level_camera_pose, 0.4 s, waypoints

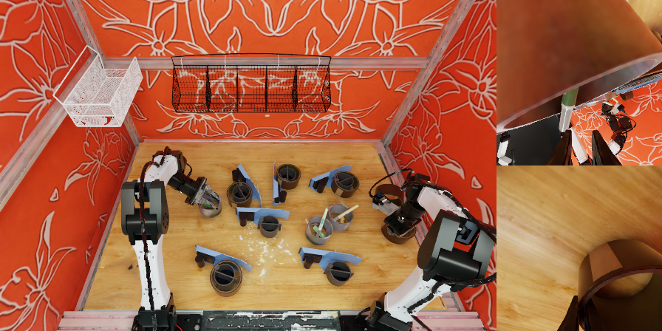R 496 847 407, 0 100 0, 86 0 50, 6. L -117 804 501, 76 63 -14, 43 -32 85, 20. Camera 894, 0 77 64, 100 0 0
R624712352500600500586500550006 L471701375576563486543468585020

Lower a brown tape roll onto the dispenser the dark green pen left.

R623706350499600499586501551000 L469694373576563485543468584020
